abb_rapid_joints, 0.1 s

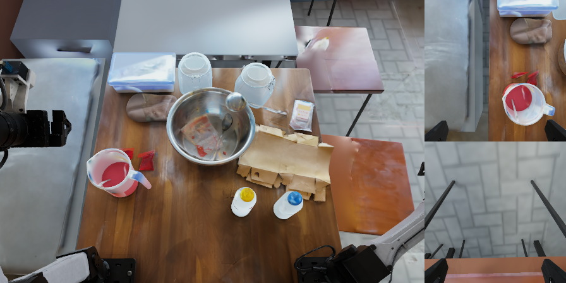R joints -58 169 137 -60 1 38, 270 -741 -140, -3 3 -100, -99 10 3, 93. L joints 13 76 98 -84 6 12, 271 356 325, 48 0 -88, 0 -100 0, 95. Camera -2 24 861, 41 -2 -91, -1 -100 1
T_ROB_R: MoveAbsJ [-57.9,169.4,136.8,-59.7,0.6,37.7], vmax, fine, tool0;
T_ROB_R: g_MoveTo 93.3;
T_ROB_L: MoveAbsJ [13.4,75.8,97.9,-84.1,6.5,11.7], vmax, fine, tool0;
T_ROB_L: g_MoveTo 94.6;

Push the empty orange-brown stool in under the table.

T_ROB_R: MoveAbsJ [-58.2,175.9,140.6,-56.7,-0.9,37.3], vmax, fine, tool0;
T_ROB_R: g_MoveTo 93.7;
